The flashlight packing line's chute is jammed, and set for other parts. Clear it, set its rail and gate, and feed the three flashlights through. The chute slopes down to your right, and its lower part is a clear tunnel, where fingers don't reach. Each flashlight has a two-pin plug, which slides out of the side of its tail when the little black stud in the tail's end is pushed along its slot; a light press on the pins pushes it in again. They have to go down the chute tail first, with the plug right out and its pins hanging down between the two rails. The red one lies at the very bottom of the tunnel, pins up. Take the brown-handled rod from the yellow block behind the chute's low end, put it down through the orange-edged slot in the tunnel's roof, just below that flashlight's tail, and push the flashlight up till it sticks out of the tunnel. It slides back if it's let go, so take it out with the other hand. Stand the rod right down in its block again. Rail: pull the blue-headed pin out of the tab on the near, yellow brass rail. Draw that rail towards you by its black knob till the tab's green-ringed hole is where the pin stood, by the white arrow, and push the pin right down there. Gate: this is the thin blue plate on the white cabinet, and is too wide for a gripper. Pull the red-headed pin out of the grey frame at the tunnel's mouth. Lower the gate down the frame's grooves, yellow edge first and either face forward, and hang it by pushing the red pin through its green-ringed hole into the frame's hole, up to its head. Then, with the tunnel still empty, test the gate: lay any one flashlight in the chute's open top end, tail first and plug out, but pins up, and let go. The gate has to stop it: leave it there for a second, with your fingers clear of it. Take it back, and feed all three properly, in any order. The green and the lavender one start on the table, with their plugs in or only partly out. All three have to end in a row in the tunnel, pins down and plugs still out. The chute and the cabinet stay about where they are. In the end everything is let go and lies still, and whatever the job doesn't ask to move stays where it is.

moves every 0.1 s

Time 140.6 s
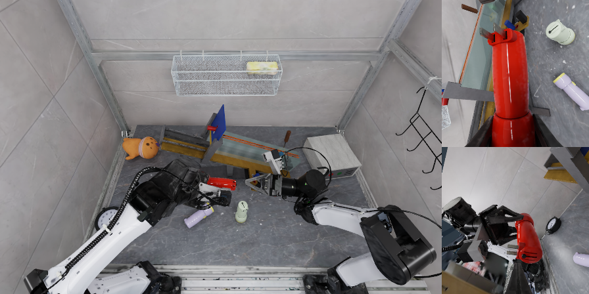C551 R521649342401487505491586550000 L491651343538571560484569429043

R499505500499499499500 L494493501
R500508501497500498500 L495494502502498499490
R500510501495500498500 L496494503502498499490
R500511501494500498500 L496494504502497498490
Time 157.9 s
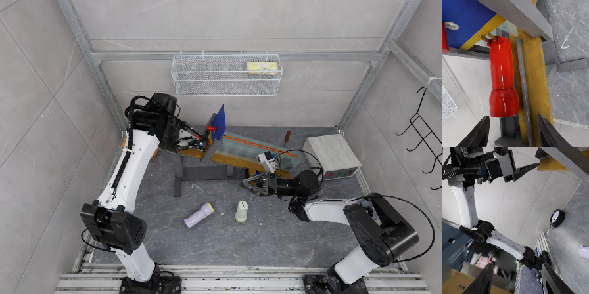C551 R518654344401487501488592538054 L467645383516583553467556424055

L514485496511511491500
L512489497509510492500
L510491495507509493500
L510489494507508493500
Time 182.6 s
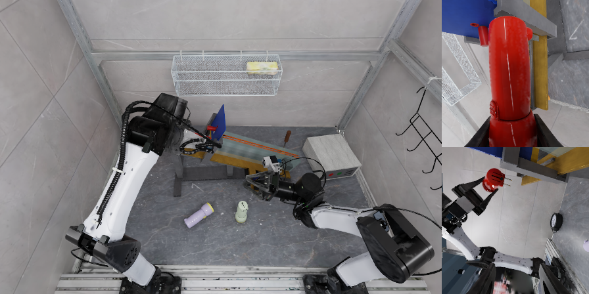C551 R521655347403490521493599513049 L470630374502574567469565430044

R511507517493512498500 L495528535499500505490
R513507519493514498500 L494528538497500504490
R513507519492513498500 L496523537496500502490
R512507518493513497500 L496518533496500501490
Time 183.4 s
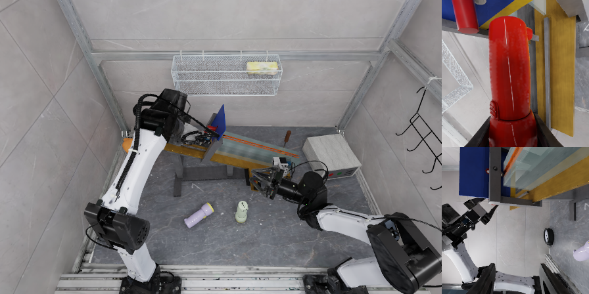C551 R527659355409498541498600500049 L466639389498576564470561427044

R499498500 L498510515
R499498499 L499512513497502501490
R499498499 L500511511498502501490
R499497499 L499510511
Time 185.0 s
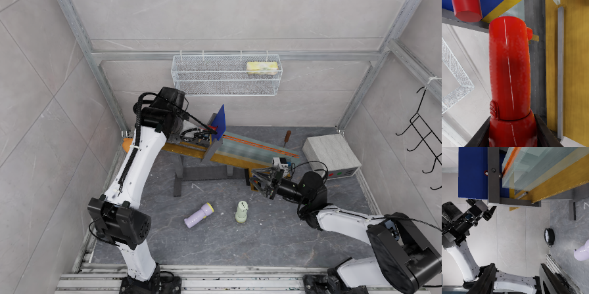C551 R527659355409498542497600498049 L465640393498576565470562427044

R497494497505498501500 L501512503496501501490
R497494497505498501500 L501512503496501501490
R497494497505498501500 L500511503496501501490
R497494497505498501500 L500511502497501501490
R497494497505498501500 L500509501497501501490
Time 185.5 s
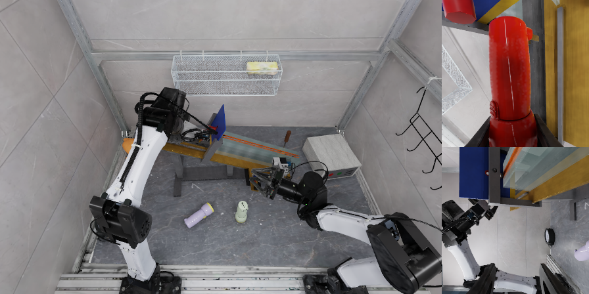C551 R527659355409497542496600499049 L465642394498577564470561427044

R497495498504498501500 L500506500
R498497498503498500500 L500506500
L500506500
R498501499 L500506500
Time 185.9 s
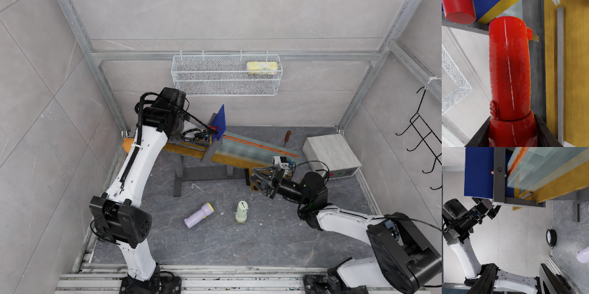C551 R527657355409496542496600501049 L465642394498577564470561427044

R498501499 L500506500
R498501499 L500506500
L500506500
R498501499 L500506500
L500506500
L500505500
L499504500
L499502500
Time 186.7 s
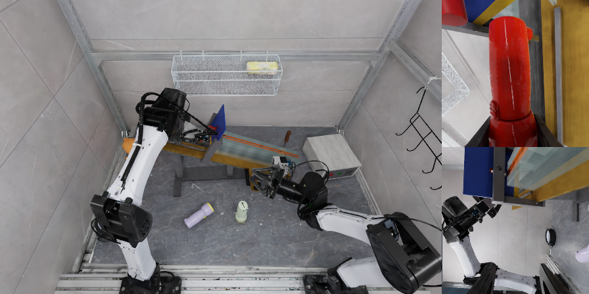C551 R527658355409496541496600502049 L465643394498578563469559426044

hold
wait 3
L500501501
L499503503499500499490
L498504504
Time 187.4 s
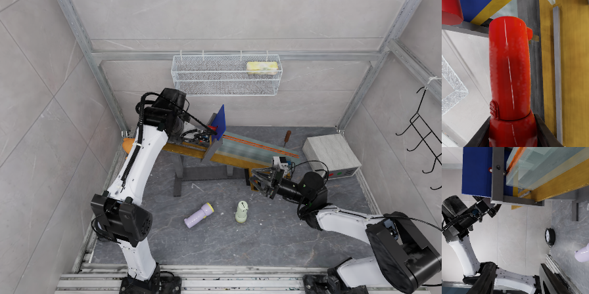C551 R527658355409496540496600502049 L465644394498578562469559425044

L498505505
L499502503
L501499502
L501499502
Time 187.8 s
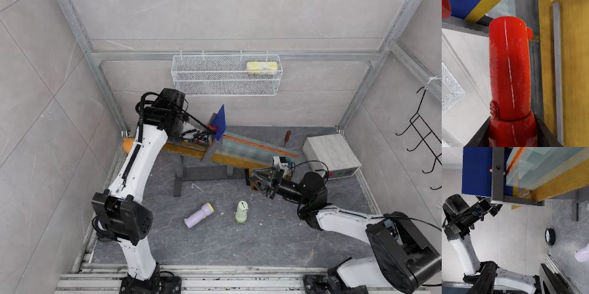C551 R527658355409496540496600502049 L464645395498579561469558424044

L501499502
L501499502
L501499502
L501499502
L501499502
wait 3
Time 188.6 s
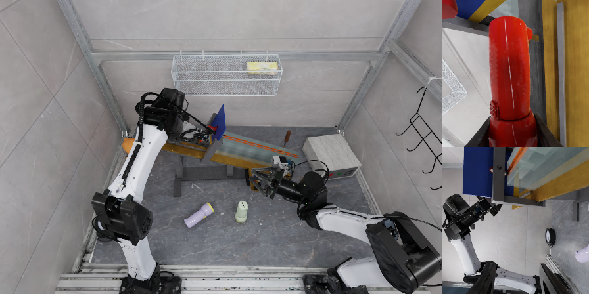C551 R527658355409496540496600502049 L464645395498578562469559425044

hold
hold
hold
hold
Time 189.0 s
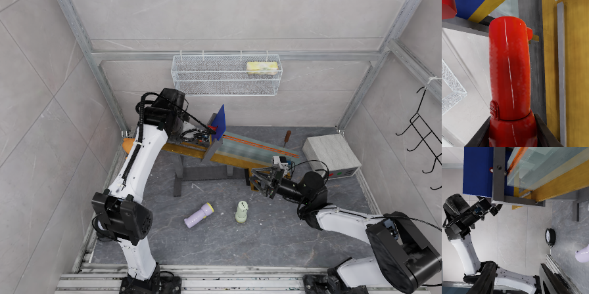C551 R527658355409496540496600502049 L464645395498578562469559425044

hold
hold
hold
L499500500499500500490
L499501500
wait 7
L500497499
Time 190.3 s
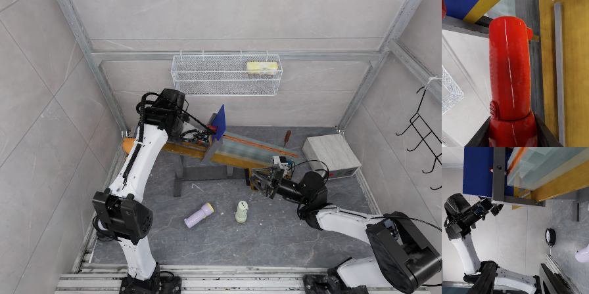C551 R527658355409496540496600502049 L464646395498579561469558424044

L500497500
L500497500
L500498500
L500498500
L500498500
L500498500
L500498500
L500498501
L499498501
L499498501
L499498501
hold
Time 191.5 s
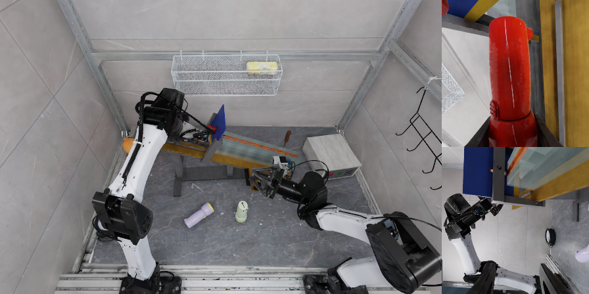C551 R527658355409496540496600502049 L464646395498579561469558424044

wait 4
L500502501
L499505501500499501490
L499507502
L499508503499499501490
L499510503
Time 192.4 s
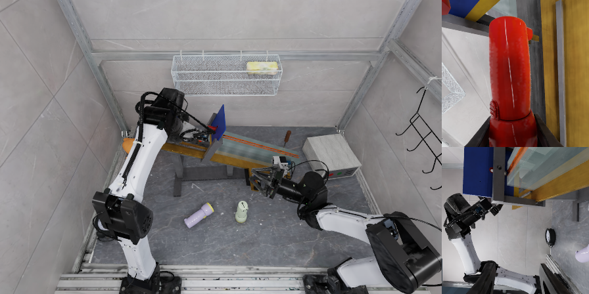C551 R527658355409496540496600502049 L464646396498579561469558424044

L499510503498499501490
L499510503
L499511503
L499509503498499501490
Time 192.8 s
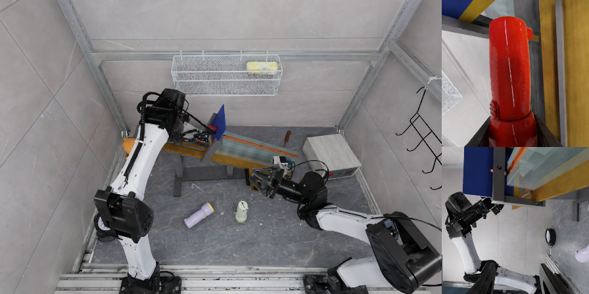C551 R527658355409496540496600502049 L464647396498580560469557424044

L499509503
L499507501501500501490
L499504499505501502490
L499501497508502502490
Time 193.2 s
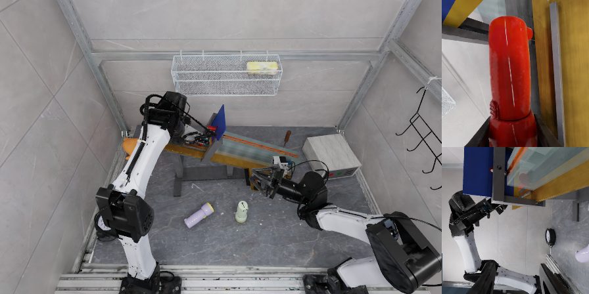C551 R527658355409496540496600502049 L465652397499581559468556423044

L498492496511503502490
L497491495511503503490
L496492496511503505490
L497493497509502504490
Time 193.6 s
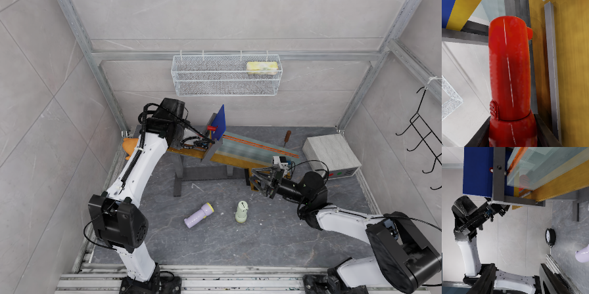C551 R527658355409496540496600502049 L465652396501576565465561429044

L496493498506501504490
L496493498504500503490
L496494498504499503490
L496494497503499502490
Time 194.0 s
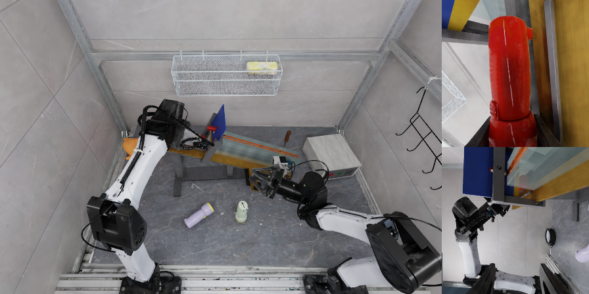C551 R527658355409496540496600502049 L465651396501574567463562431044

L496495497503499502490
L496495496503499502490
L497495496503499502490
L496495496503499501490
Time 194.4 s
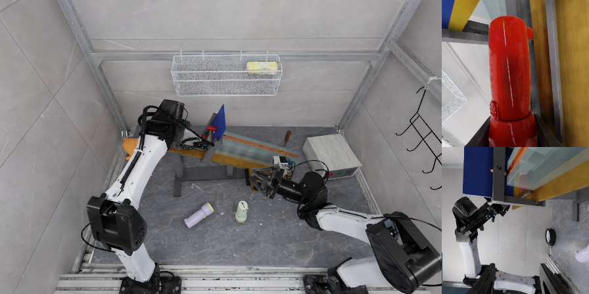C551 R527658355409496540496600502049 L465651396501574567463562431044

L496495496502498501490
L496495496502498501490
L497495496502499501490
L497495496502499501490
R499497498502497495512 L496496495503498502514
R497494496504494490512 L495497494503498503513
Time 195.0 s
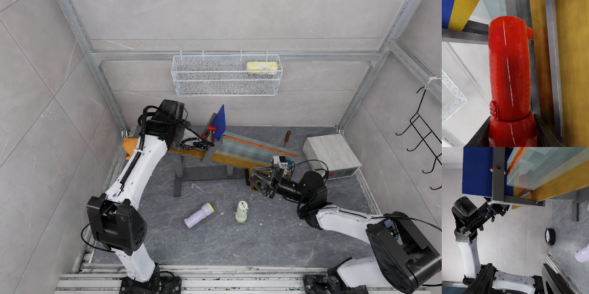C551 R526657355408497539498600502057 L464651396500574568463563432050

R497496494504493486507 L493490488502496503512
R500499491503493485500 L491485480500495503500
R501508490500494484500 L491476470500495502500
R502515491497494484500 L493467462500496501500
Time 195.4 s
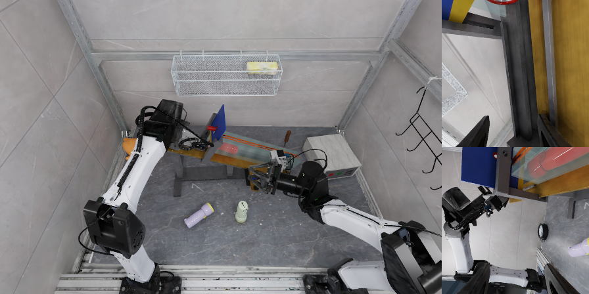C551 R525654354406506533509599507061 L463648393497573568463562431055

R503515492497496486500 L495465463501496500500
R504513492498496487500 L502478459499498496517
R505510491498496488500 L507497455496500493517
R504507491499496488500 L512512451493502490509
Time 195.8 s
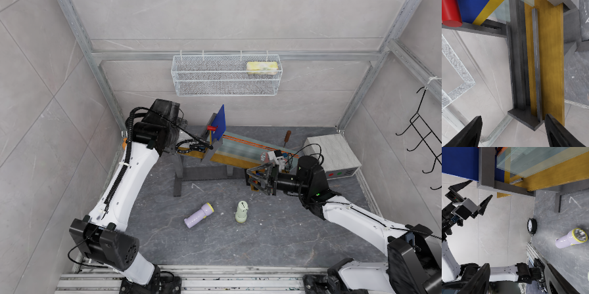C551 R524657353406518529520598505061 L463640383500573569466565432071

R504504492500497491500 L511515462493501492500
R504506494500497489500 L513511462494501490500
R505509495500498487500 L514507460495501488500
R505508497500499487500 L513507456496501488500
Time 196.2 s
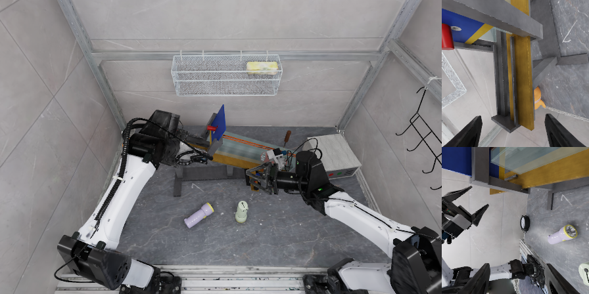C551 R525657352407526527529595507061 L467643372508576565470564429072

R505511496499499486500 L513503452496501487500
R505515494498498484500 L514503451496501486500
R504515493497497484500 L513506455495500487500
R504516492497496483500 L514509454495500487500
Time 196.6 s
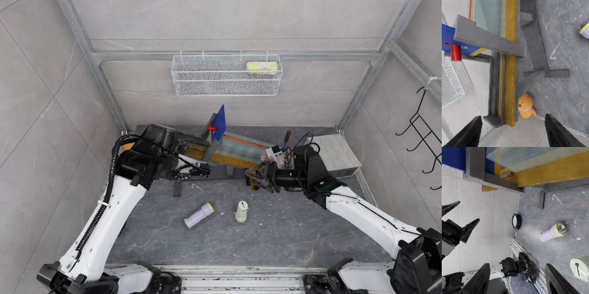C551 R525657352410536525539591509061 L471641359518574564477567429072

R504519491497495482500 L514510454495500487500
R504519490496495482500 L512510456494500488500
R505519489497495480500 L511508455495499488500
R506519488497495479500 L510508455495499488500
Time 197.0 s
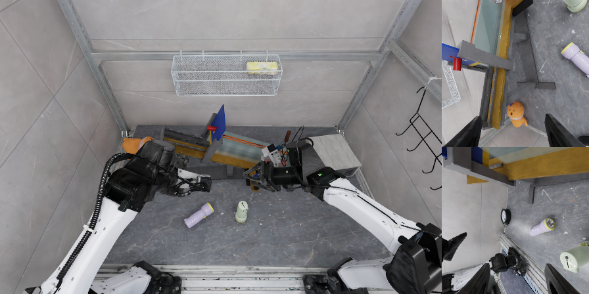C551 R524658351415549521552585510061 L475641346529573563483568429072

R507518488497495480500 L509511459495499490500
R508519487496494478500 L503509474495497493500
R509521486496493475500 L500509487496496496500
R509521485496492472500 L498511496496496499500
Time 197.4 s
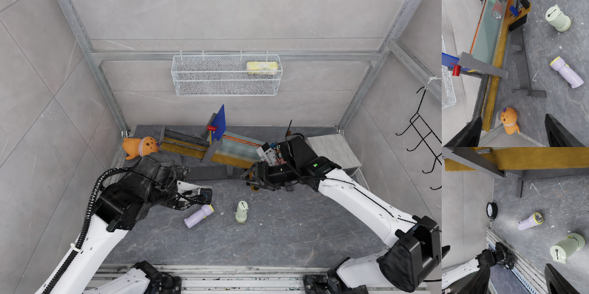C551 R523660349424564516565574514061 L477641338534571561488568428072

R510522483496492470500 L497511497497497500500
R513523482495492469500 L497510497498498501500
R515523481495492468500 L497510497498498501500
R517523481495492468500 L498509497
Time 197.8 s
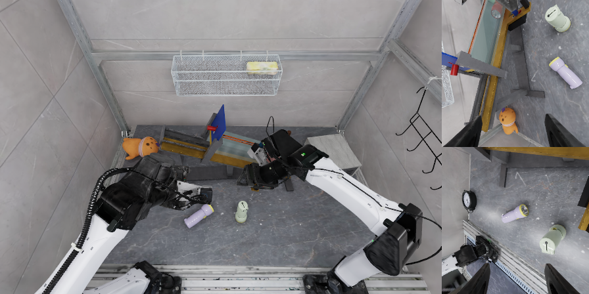C551 R521662347441580510580556521061 L477642338534571561489567427072

R518521481495492467500 L497509497
R519523481495492467500 L497509497
R520524482496493467500 L497509497
R522532482495493467500 L497508497
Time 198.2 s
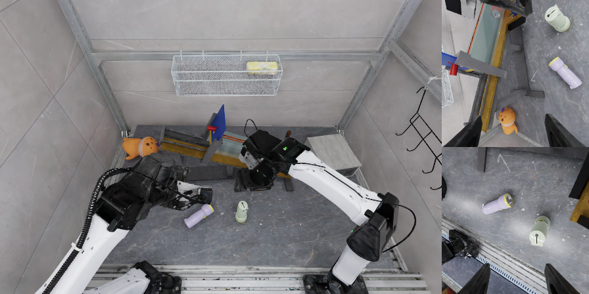C551 R520666344463593505590535528061 L477642338534572561489567427072

R523537482495493467500 L497508497
R522529486496495474500 L498506498
R521527488497496477500 L498504498
R520522491498496481500 L498504498
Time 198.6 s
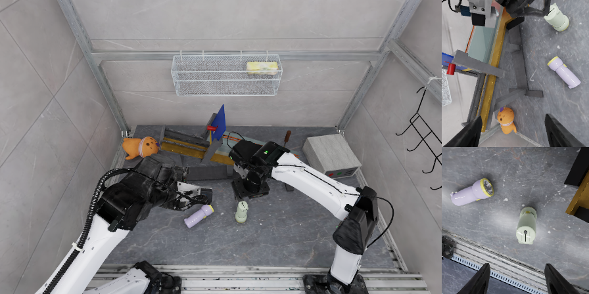C551 R522674341483598502593516533061 L477643338533572560489567426072

R517521492498496482500 L499504498
R516521492497496483500 L498504498
R516518492497497484500 L498504498
R516512493497498488500 L498504498
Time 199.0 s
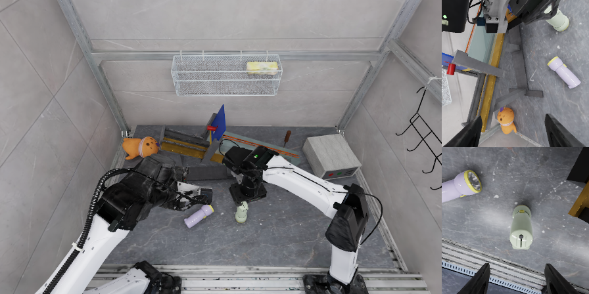C551 R522680340493600501593506536061 L477643338533572561489567426072

R515507494498499490500 L498504498
R515504494497499492500 L498504498
R514504493497500493500 L500500500500500500500
R514505492497501493500 L502496501502501500500
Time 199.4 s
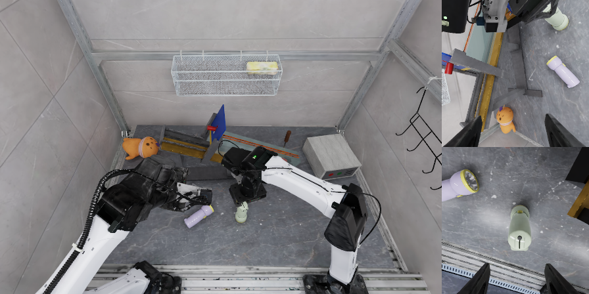C551 R522680340494600502593505536061 L477644337533573560490566426072

R514505492497501493500 L504493503502502499500
R514506492497502493500 L505491504503503499500
R514507492497502493500 L505490505504503499500
R515507492497502493500 L505489505504503499500
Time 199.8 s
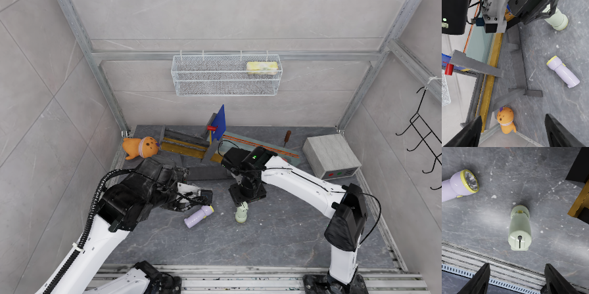C551 R522680340494600502593505535061 L477644337533573560489567426072

R515507492497502493500 L505489504504502498500
R515507492496501493500 L504490504503502498500
R515506492496501493500 L504490504503502498500
R514506492497501493500 L504490504503502498500
R515506492497501493500 L505490503503502498500
R515506492497501493500 L505490503503502498500
R515506492496501493500 L504490503503502498500
R515506492496501493500 L504490503503502498500
R514506492496501493500 L504490503503502498500
R515506492496501493500 L504490503503502498500
R515506492497501493500 L504490503503502498500
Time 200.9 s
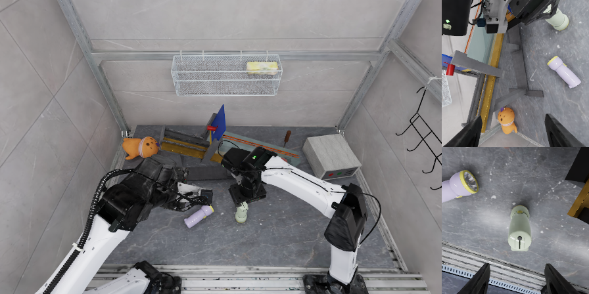C551 R522681340494600502594504535061 L477643338533572561488567427072

R514506492497501493500 L504490503503502498500
R515506492496501493500 L504491503502502498500
R514506492496501493500 L503495502
R515506492496501493500 L502498501
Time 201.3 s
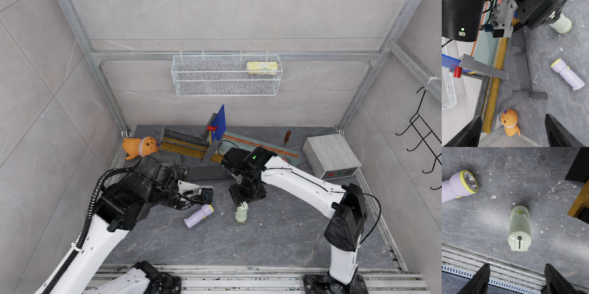C551 R522681340495600502594504535061 L478641338536570561488569428072

R514506492496501493500
R515506492496501493500
R515506492496501493500
R512518497499501492500
R509531501501501491500 L500500501
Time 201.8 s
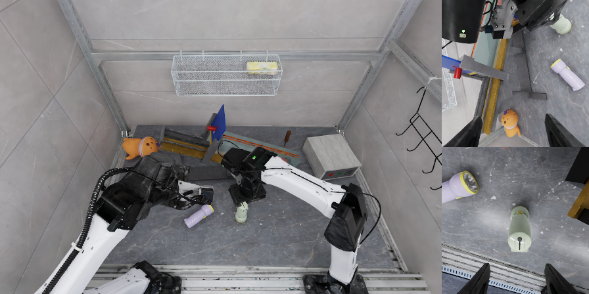C551 R522682341495600503594504535061 L479641338536570561488569428072

R508536502501501491500
R506535502500501492500
R507530501500501494500
R510526499499501494500
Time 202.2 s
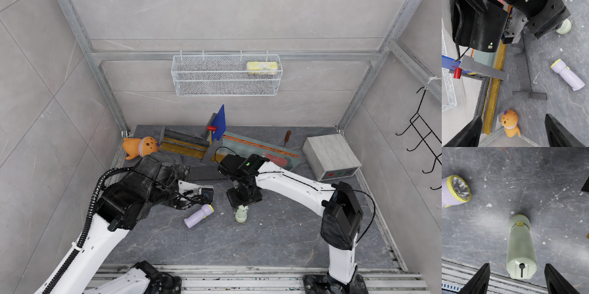C551 R521690342497600505594501535061 L479641338536570561488569428072

R512525496498501494500
R512524496498501494500
R513520495498501493500
R513516495498501493500
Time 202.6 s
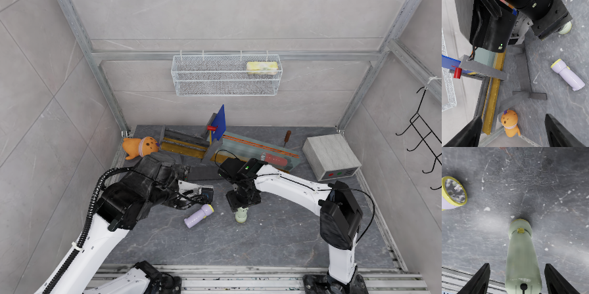C551 R520694343496600506594502535061 L479641338536570561488569428072

R514512494497501493460
R515511493497501493460
R516511492496501492460
R515511492496501492465
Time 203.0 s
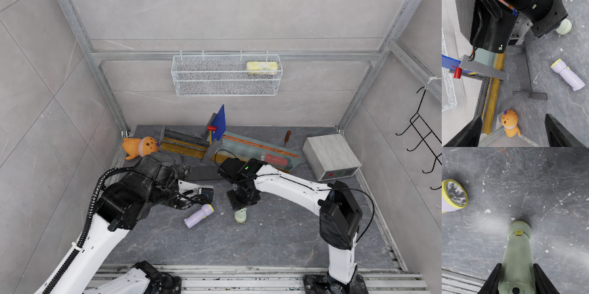C551 R520694343496600507594502535035 L479641338536570561488569428072

R516511492496501493465
R516511492496501492465
R518496489496501492490
R521481487496501492490
R521479487496501493490
R524469484497501494490
